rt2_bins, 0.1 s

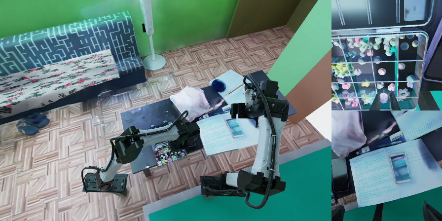R 277 -349 310, 47 1 -88, 2 -100 0, 92. L 190 -65 43, -1 2 -100, 32 -95 -2, 9. Camera -142 -20 993, 52 2 -85, 3 -100 -1

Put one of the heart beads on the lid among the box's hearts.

0 128 128 128 128 128 128 0 128 128 128 128 128 128 188
